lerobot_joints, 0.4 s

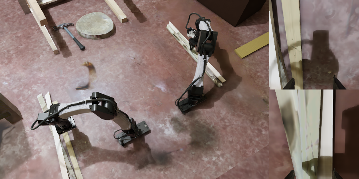R joints -39 130 106 -66 0 -34, 343 -491 47, 1 0 -100, -7 -100 0, 49. L joints 63 111 90 -69 4 66, 172 540 102, 5 -3 -100, -4 -100 3, 50. Camera -378 419 1292, 44 -24 -87, -49 -87 0
{"right_j1.pos": -38.6, "right_j2.pos": 129.7, "right_j3.pos": 105.5, "right_j4.pos": -65.7, "right_j5.pos": 0.2, "right_j6.pos": -34.2, "right_grip.pos": 54, "left_j1.pos": 63.3, "left_j2.pos": 111.0, "left_j3.pos": 89.6, "left_j4.pos": -69.4, "left_j5.pos": 3.8, "left_j6.pos": 65.8, "left_grip.pos": 55}

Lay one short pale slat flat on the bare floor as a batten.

{"right_j1.pos": -37.9, "right_j2.pos": 130.3, "right_j3.pos": 105.4, "right_j4.pos": -65.4, "right_j5.pos": 1.0, "right_j6.pos": -33.6, "right_grip.pos": 53, "left_j1.pos": 65.5, "left_j2.pos": 117.8, "left_j3.pos": 91.9, "left_j4.pos": -64.2, "left_j5.pos": 0.4, "left_j6.pos": 69.5, "left_grip.pos": 54}
